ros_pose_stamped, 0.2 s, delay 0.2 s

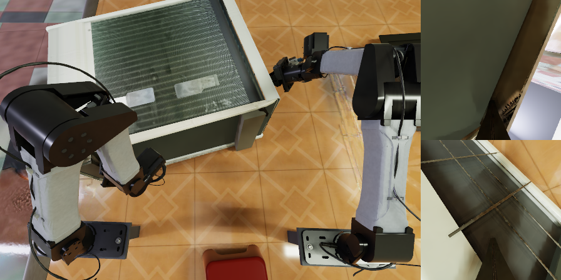R 541 -175 252, 26 74 -62, -51 -44 -74, 0. L 219 348 264, 49 78 -39, -85 33 -40, 0. Camera 54 0 887, 36 2 -93, 3 -100 -1
right_pose: {position: {x: 0.5412, y: -0.1750, z: 0.2517}, orientation: {x: -0.849, y: 0.299, z: -0.002, w: 0.434}}
right_gripper: {position: 0.0000}
left_pose: {position: {x: 0.2187, y: 0.3479, z: 0.2640}, orientation: {x: -0.558, y: 0.618, z: 0.153, w: 0.532}}
left_gripper: {position: 0.0000}

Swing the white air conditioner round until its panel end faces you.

right_pose: {position: {x: 0.5211, y: -0.1306, z: 0.2647}, orientation: {x: -0.848, y: 0.271, z: 0.019, w: 0.454}}
left_pose: {position: {x: 0.1876, y: 0.3864, z: 0.2828}, orientation: {x: -0.523, y: 0.607, z: 0.235, w: 0.551}}
